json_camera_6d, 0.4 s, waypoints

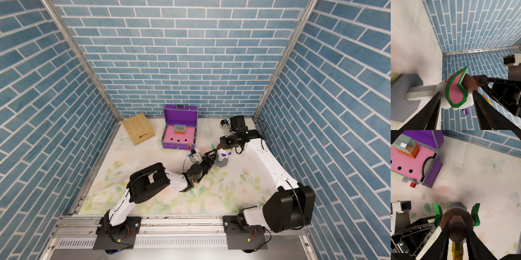R 163 69 736, -18 17 97, 94 -26 22, 28. L 112 136 768, 60 -64 48, 2 -59 -81, 55. Camera 801, 1 -64 -77
{"right": {"position": [0.163, 0.069, 0.736], "rotation": [-0.286, -0.952, 0.110, 0.941, -0.258, 0.220], "gripper": 0.028}, "left": {"position": [0.112, 0.136, 0.768], "rotation": [-0.798, -0.498, 0.340, 0.021, -0.587, -0.810], "gripper": 0.055}}

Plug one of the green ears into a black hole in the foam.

{"right": {"position": [0.163, 0.069, 0.736], "rotation": [-0.286, -0.952, 0.109, 0.941, -0.258, 0.219], "gripper": 0.017}, "left": {"position": [0.113, 0.135, 0.769], "rotation": [-0.795, -0.502, 0.341, 0.025, -0.588, -0.808], "gripper": 0.034}}
